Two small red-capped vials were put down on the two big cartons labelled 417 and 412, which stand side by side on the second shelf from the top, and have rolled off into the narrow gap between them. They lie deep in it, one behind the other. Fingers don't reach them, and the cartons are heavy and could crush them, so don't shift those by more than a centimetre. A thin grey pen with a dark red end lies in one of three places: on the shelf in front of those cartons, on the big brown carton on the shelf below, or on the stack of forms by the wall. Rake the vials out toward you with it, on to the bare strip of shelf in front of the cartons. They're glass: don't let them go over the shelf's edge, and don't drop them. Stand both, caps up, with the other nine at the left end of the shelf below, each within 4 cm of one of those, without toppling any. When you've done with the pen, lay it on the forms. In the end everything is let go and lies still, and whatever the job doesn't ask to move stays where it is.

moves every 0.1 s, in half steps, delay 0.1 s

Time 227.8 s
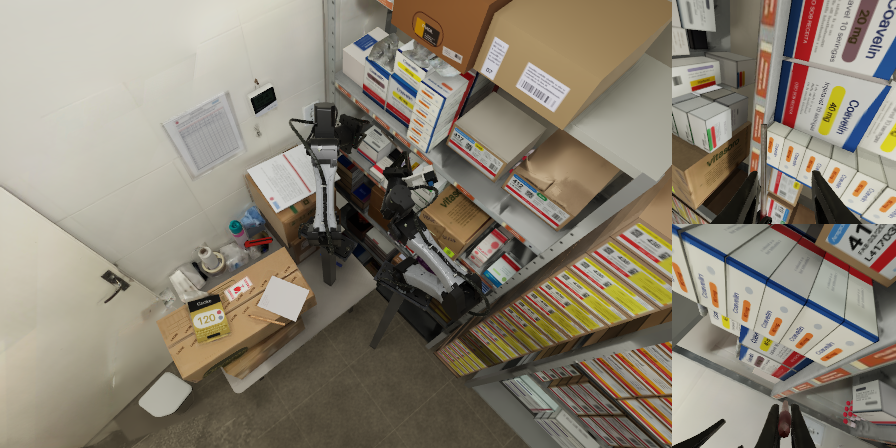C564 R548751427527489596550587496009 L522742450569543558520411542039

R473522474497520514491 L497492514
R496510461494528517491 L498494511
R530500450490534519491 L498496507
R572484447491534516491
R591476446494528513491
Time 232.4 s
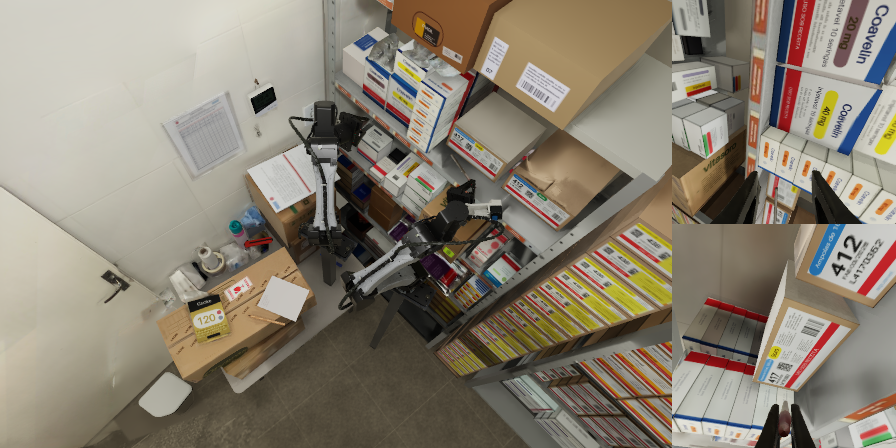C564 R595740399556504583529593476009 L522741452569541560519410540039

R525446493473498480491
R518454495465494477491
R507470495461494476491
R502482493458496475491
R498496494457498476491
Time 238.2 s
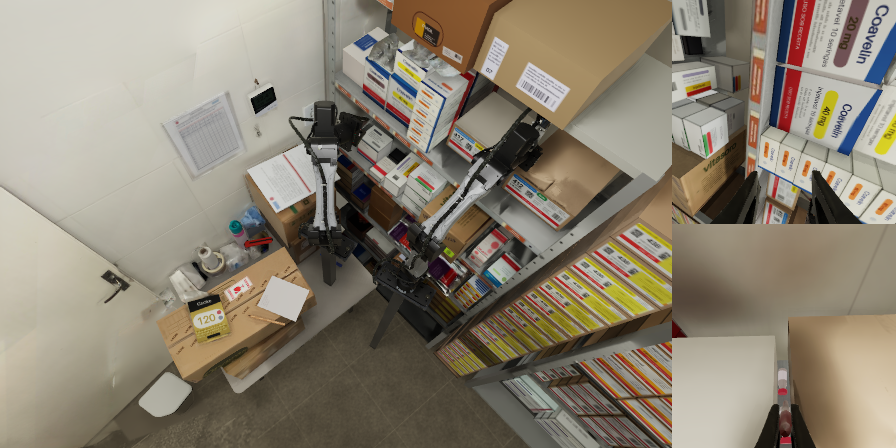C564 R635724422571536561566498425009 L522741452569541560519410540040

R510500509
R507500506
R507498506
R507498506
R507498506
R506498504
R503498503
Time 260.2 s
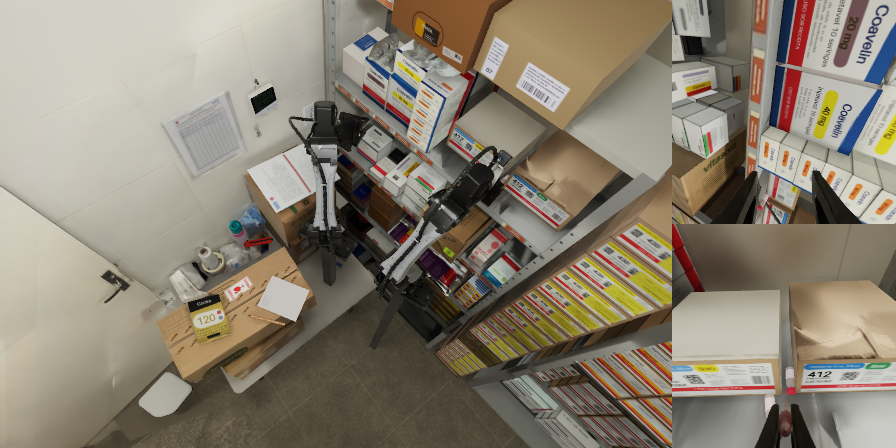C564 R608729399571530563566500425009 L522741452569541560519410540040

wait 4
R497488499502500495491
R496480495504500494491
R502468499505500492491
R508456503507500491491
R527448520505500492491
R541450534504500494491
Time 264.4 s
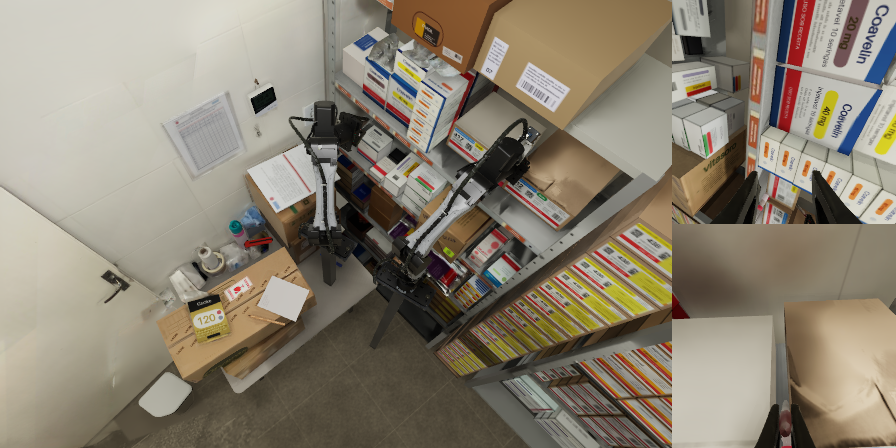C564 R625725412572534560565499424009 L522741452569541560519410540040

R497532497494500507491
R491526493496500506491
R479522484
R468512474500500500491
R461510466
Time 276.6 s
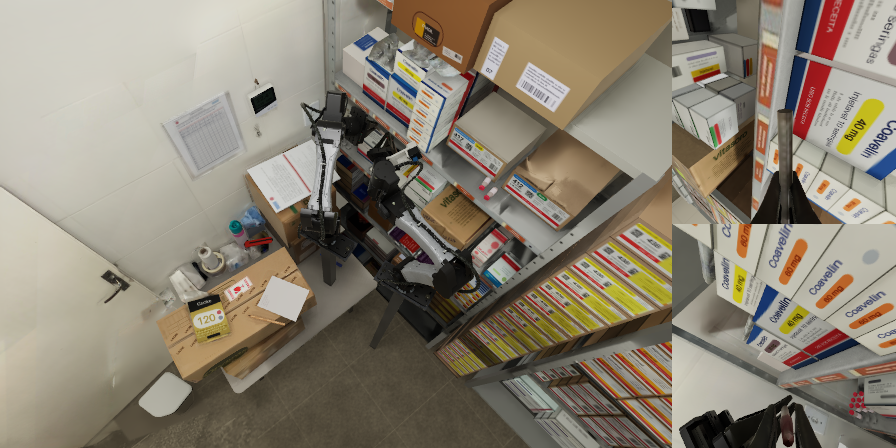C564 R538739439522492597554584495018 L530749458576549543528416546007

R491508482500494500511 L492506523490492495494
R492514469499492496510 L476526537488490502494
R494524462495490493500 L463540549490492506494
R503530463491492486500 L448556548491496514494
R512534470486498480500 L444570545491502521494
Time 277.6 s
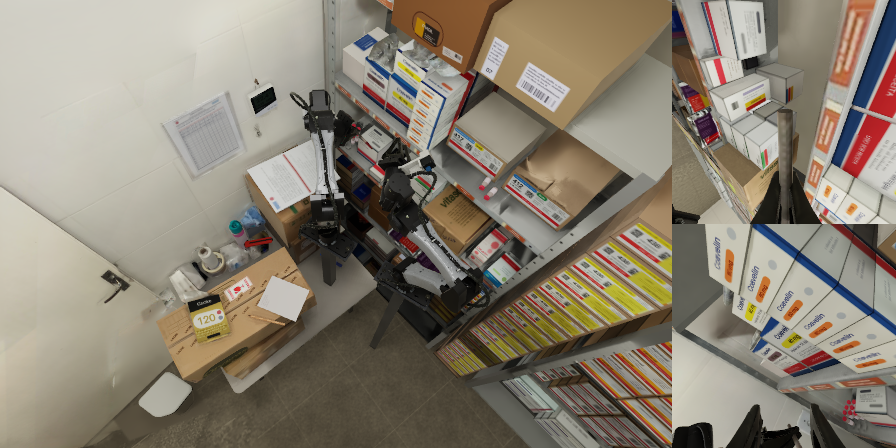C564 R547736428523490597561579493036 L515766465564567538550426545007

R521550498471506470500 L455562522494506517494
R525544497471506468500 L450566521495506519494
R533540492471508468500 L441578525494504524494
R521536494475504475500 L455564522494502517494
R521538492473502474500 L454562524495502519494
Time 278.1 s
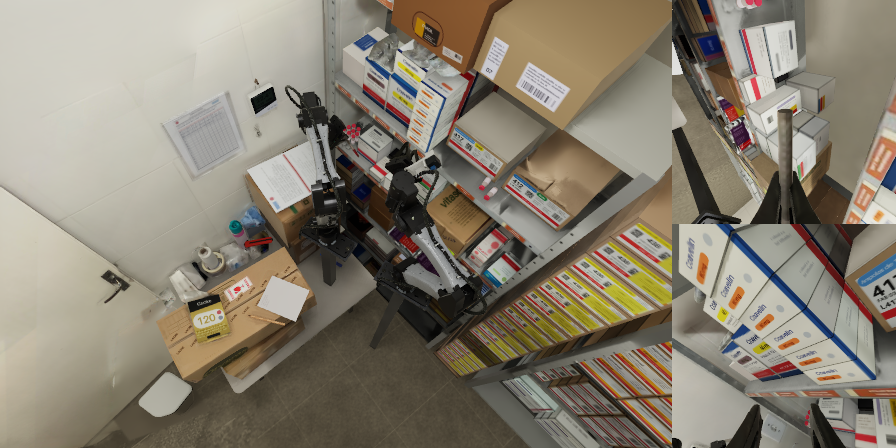C564 R554738427530497595570569480036 L506778468556576532564435541007

R523540493468504474500 L446564527497502520494
R535538491466506472500 L435578531497502525494
R521538494470502477500 L449564528496498519494
R523542493468502478500 L448562531497500520494
R524544491465502477500 L444564532500500523494
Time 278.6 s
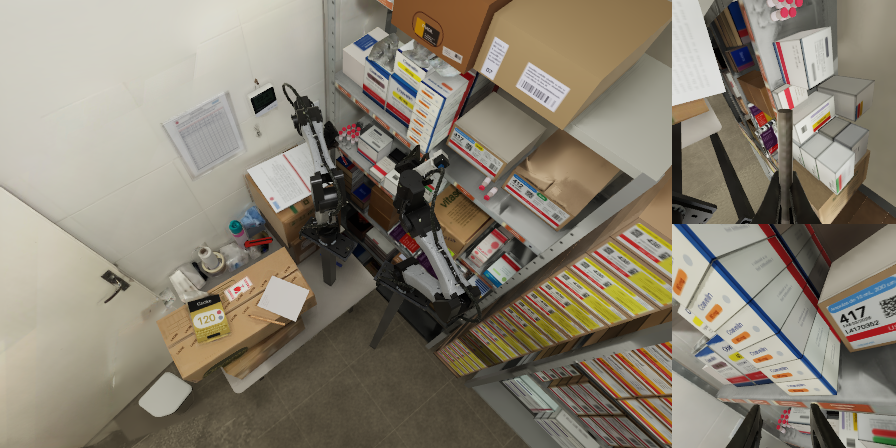C564 R561739424535503594575558469036 L499788469547583529576445535007

R536542488463506476500 L432578535499500526494
R522540491469502482500 L445564530498496518494
R522544490468500482500 L444562532499498520494
R525546488463500482500 L440566534500500523494
R537542484461504481500 L431578533499500526494
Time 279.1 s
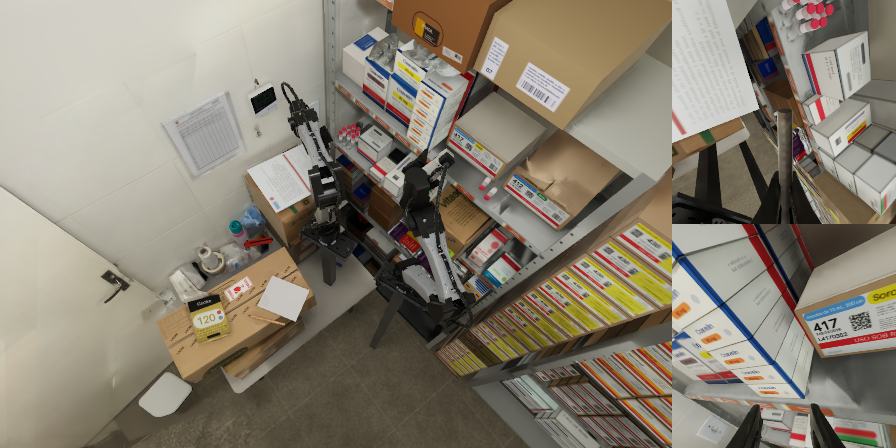C564 R568740422541511591578547459036 L491798472537589527585456529007

R524538489468502484500 L444564528499496520494
R520544490465500486500 L442562529502496521494
R524552491459500488500 L439566532503498525494
R537546486456504487500 L431580533502498527494
R524544489464500490500 L442564529499494520494
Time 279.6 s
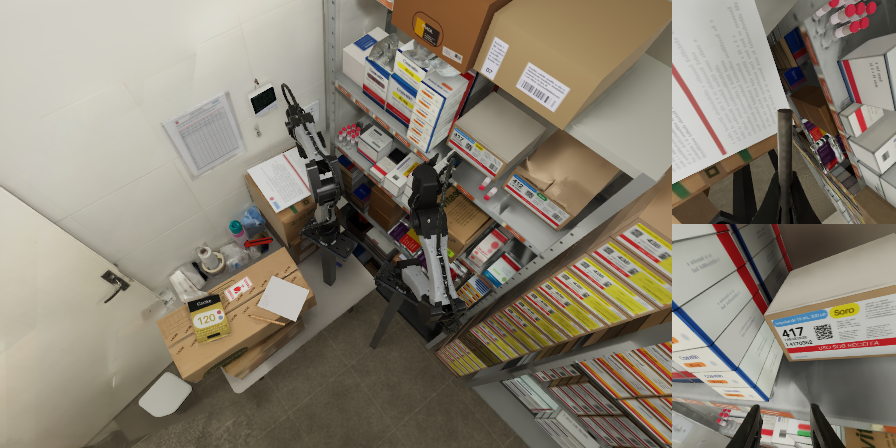C564 R578740418549521585578533447036 L481811475524594524593471521007

R521548488461498494500 L441564529502494521494
R524552484457498495500 L436564533505496524494
R537546479455502496500 L429578532504498526494
R523546487463498497500 L442564527502494521494
R521550483461496500500 L441562529504496522494
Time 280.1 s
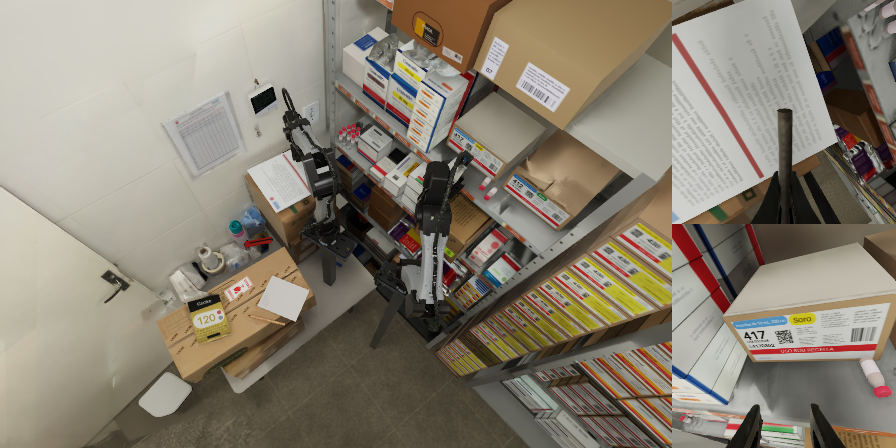C564 R585742414555530578576521438036 L473821478513596523597484516007

R526552477458496503500 L437566531505496524494
R536548471456500504500 L432576530503496525494
R540550463453500507500 L435582527500494522494
R539556457449498513500 L441578525499494520494
R530556461454496515500 L451564523501492515494
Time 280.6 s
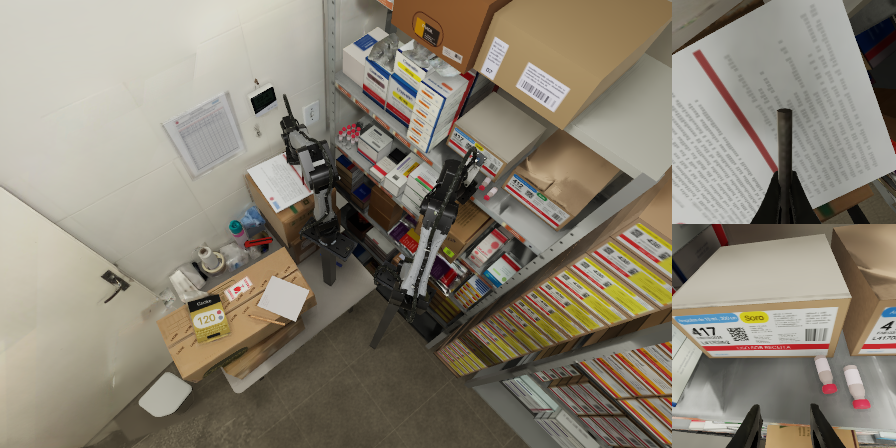C564 R595743407561543567571508430036 L465833481501598522600498508007

R521556464460492520500 L463554516499490509494
R510556470465488520500 L473544513499488503494
R506550472469490520500 L480540510497486499494
R504544477476490520500 L483536506497484497494
R498542484479490519500 L485530506497484499494
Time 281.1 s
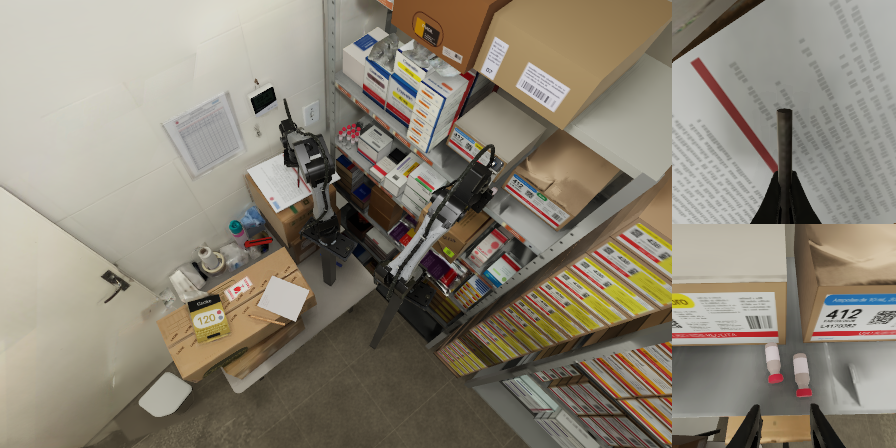C564 R604746398561558553567498426036 L461841482497598519600502504007

R497540486483492517500 L486524508499482498494
R495536491485492517500 L486520508501482497494
R495532491487494518500 L488522507501482497494
R496532491489494517500 L486522509499482498494
R496532491489496517500 L488522507499482496494
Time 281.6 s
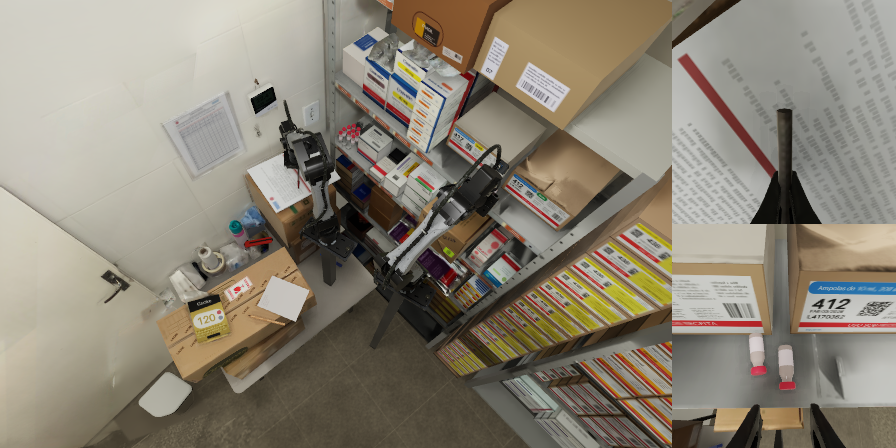C564 R606748395559563550567496426036 L461843482497598518600502504007

R496532491489496517500 L488522507499482496494
R492530497491494514500 L486516509501482497494
R489528500492494514500 L486512509501482497494
R487530505494494513500 L487510511502482499494
R488526502496496512500 L486510509502482499494
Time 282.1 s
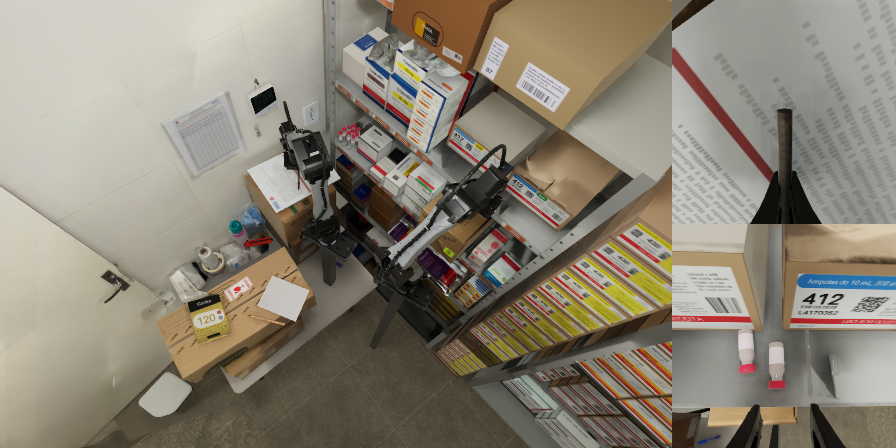C564 R608749394557567548568495427036 L461845482498599516600502504007

R488526502496496512500 L486510509501482497494
R488526502496498512500 L488508509503484497494
R490524502496498512500 L490504508504486499494
R494522502497500510500 L496500506502490499494
R498516501498500507500
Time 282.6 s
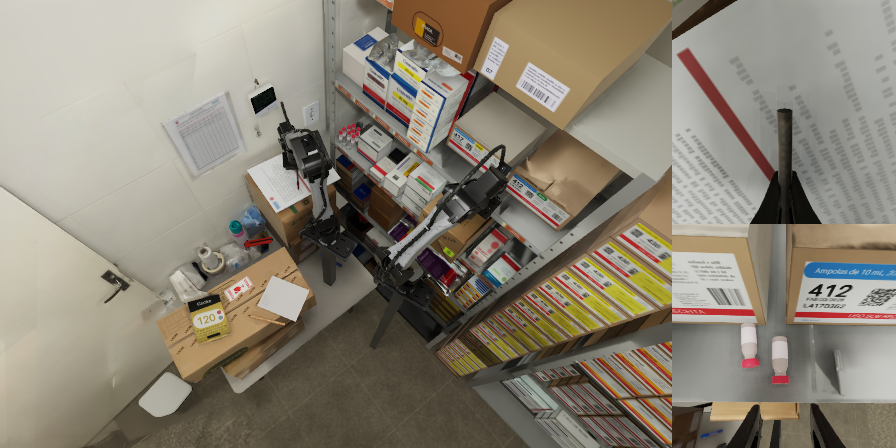C564 R607750394555569548569496428036 L459846483497599516599501510007

R499510503
hold
hold
hold
hold
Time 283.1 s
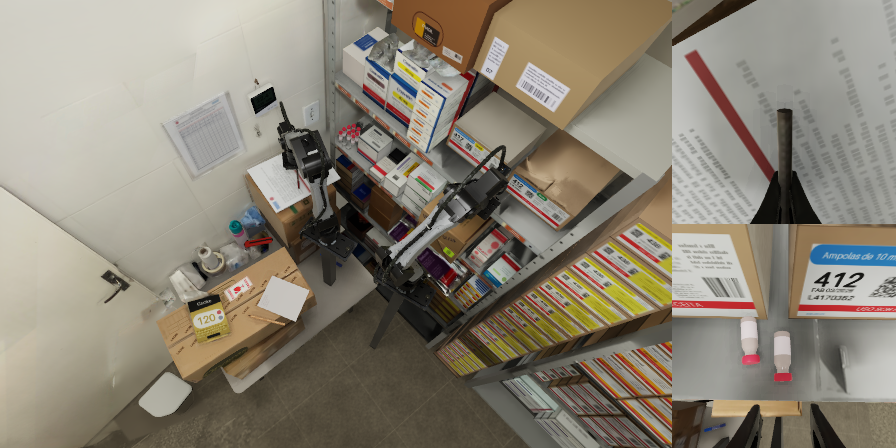C564 R606752394553571548569497428036 L459846483497599516599501513007

hold
R506504504498500501500 L501500497500502500524
R508510510497498503500 L501500497500502500524
R515520516495498508500 L501500497500502500517
R518528523491496510500
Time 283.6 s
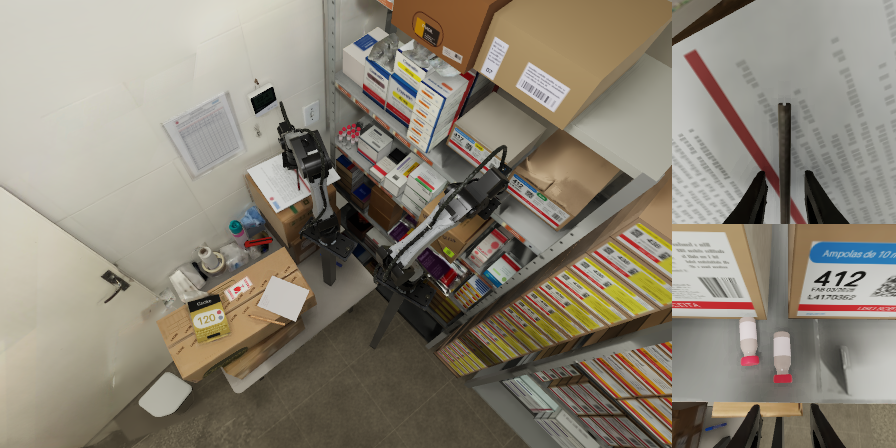C564 R607753394552571547569497428036 L459846483497599516599501513029

R518532523492496512495 L501492497503502501500
R517532521492496512495 L501482497505502502500
R511520511494498507500 L501482497505502502500
R505506507 L501472497508500503500
R501502504 L501468497510500505500
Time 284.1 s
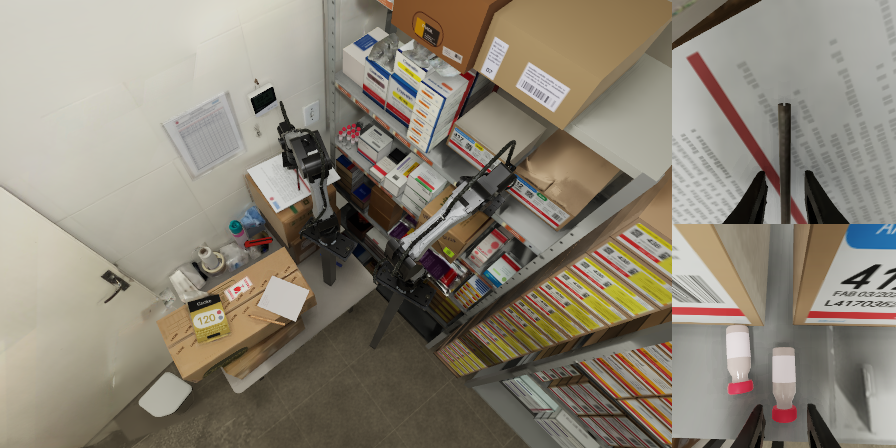C564 R611759398545578543570499429032 L459845483497598517599501512029

R500502506498498501500 L503466497510500505500
R502502506 L502470495510500505500
R502500506 L502478495508500503500
L502480493505500502500
L502478495508500503500
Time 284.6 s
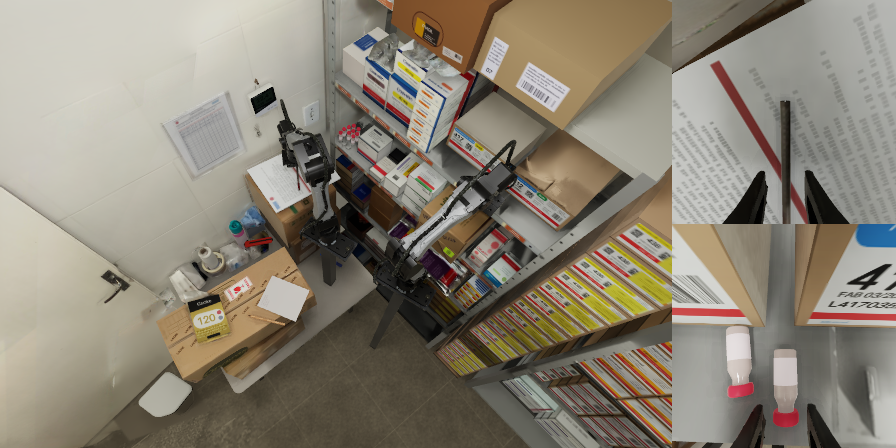C564 R611760399544579543570500429032 L459841484494597522599503512029

L502474495508500503500
L502478495508500503500
L501484497
L502492495
L502494493
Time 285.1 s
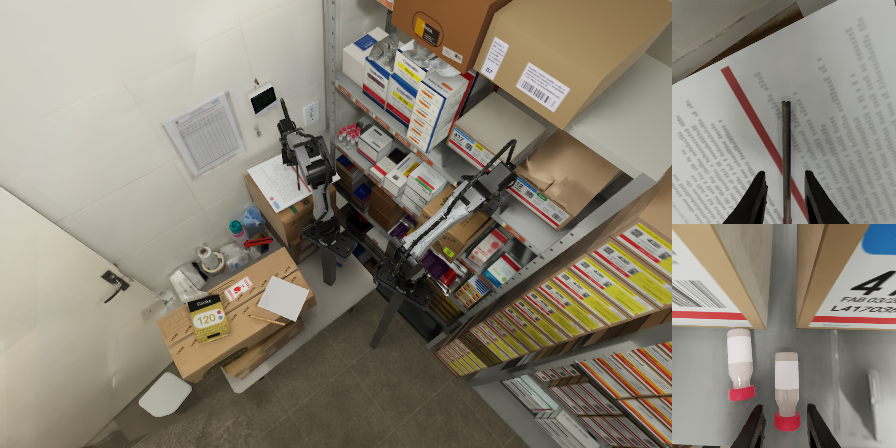C564 R611760399544579544571500429032 L459838484493597525599504512029

L502494493
L502494495
L501492497
L500494500
hold
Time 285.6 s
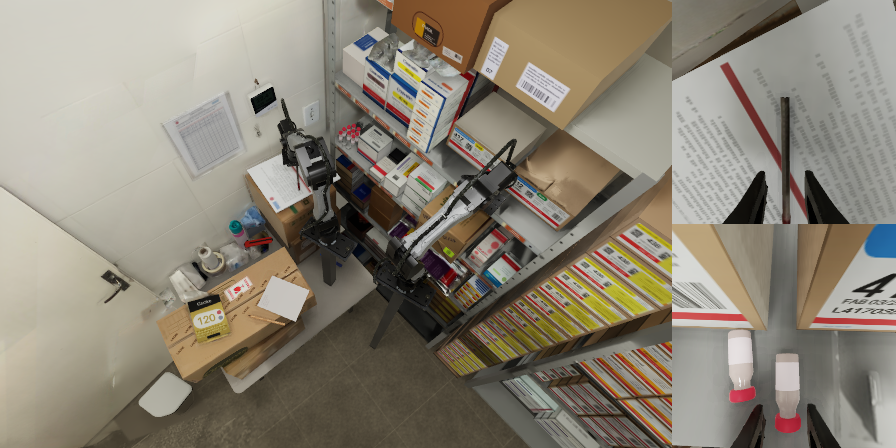C564 R611760399544579544571500429032 L459837483493596525599504512029

hold
hold
hold
hold
R499500498500500500495
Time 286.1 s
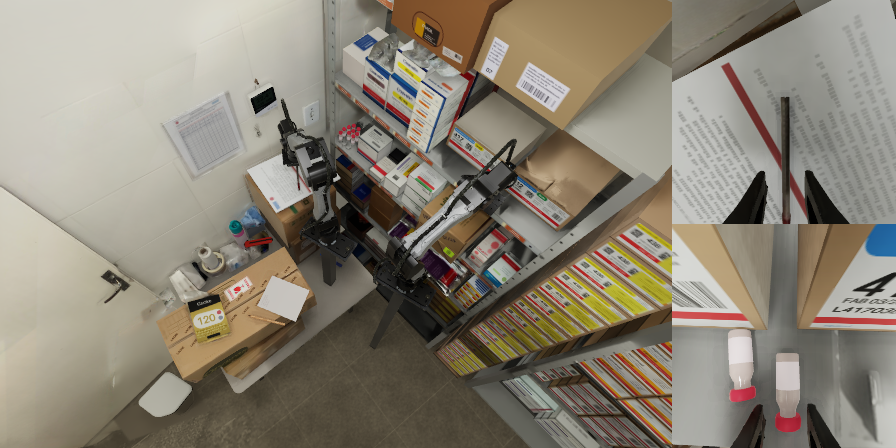C564 R611760399544579544571500430032 L459837483493596526599504512029

R499500498500500500495
R500500500500500500492
R500500500500500500492
R500500500500500500492
R500500500500500500492
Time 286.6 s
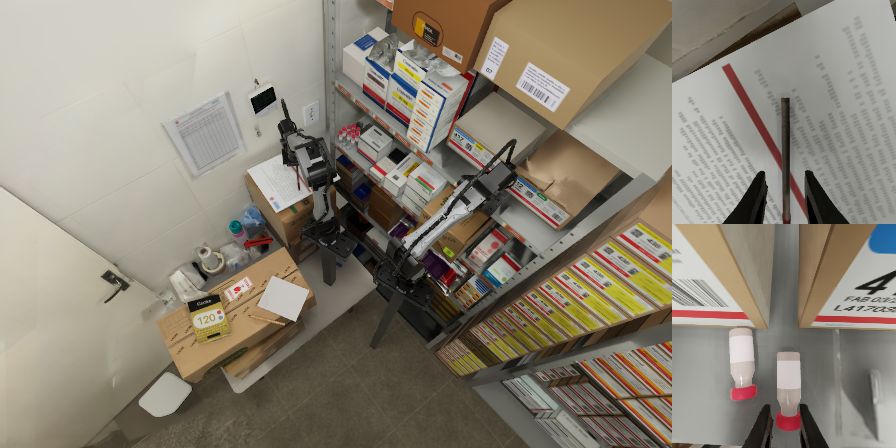C564 R611760399543579544571500430020 L459837483493596526599504512029

R500500500500500500492
R502500499500500500493
R502500499499500498494
R502500499499500498495
R502500499500500500495
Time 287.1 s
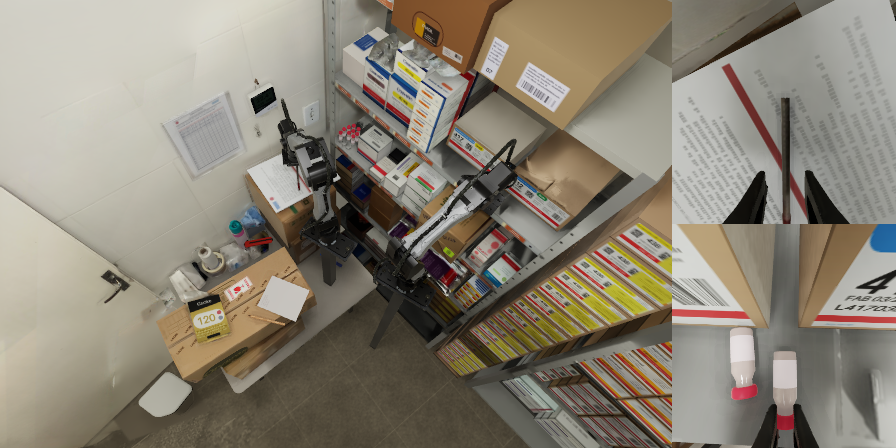C564 R611760399543579544571500430012 L459837483493596526599504512029

R502500499500500500506
hold
hold
hold
R497490499503500497500 L510492498504504499500
R494480496504500494500 L518484497510508498500
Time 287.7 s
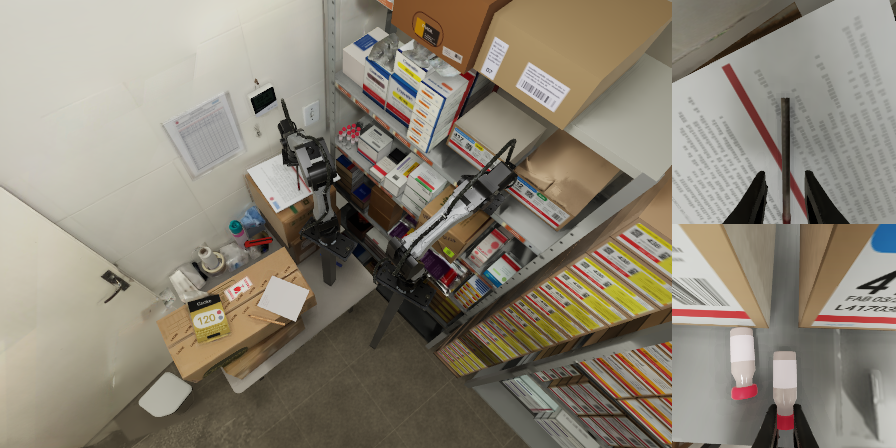C564 R611760399543579544571500430012 L459837483493596526599504512029

R485462495509500490500 L536468493520516497500
R476444494515500488500 L550454496530522495500
R455434505523502493500 L561442498540528493500
R436434518529502502500 L572438502544532492500
R422450530530502516500 L570440503543532490500
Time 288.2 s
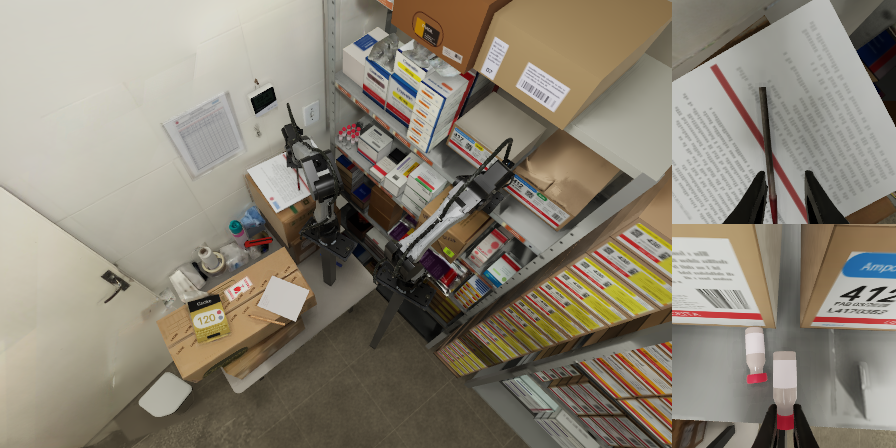C564 R606752400546574550573502431012 L467829479497591542600502502029

R419466535530504527500 L566444505541532491500
R430480531525506531500 L554454507535528491500
R429488532522508534500 L553456505533528492500
R427490532521510539500 L555452504533528492500
R432492530520510535500 L553454503531526492500
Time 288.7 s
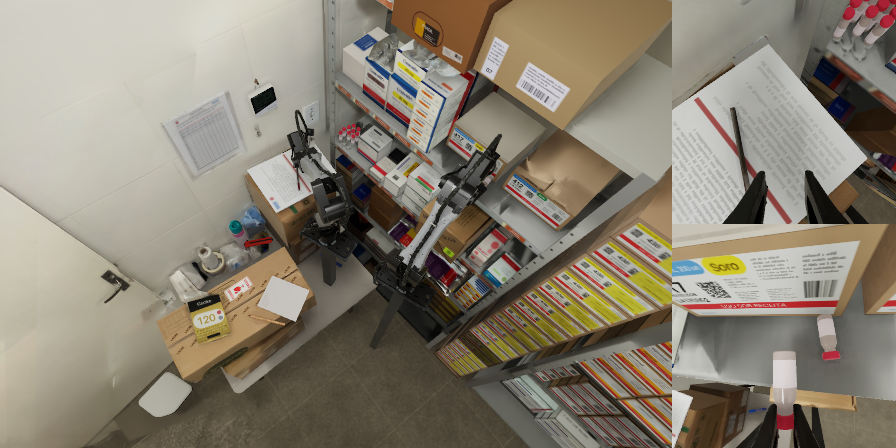C564 R592748406533573560573520435013 L475821477506581559599500488029

R433496532519512538500 L554450501533528492500
R432500535517512538500 L556448500535528491500
R438500533514512537500 L553454499531526490500
R440506534512512538500 L552450497533528492500
R438510539509514541500 L554448496535530491500
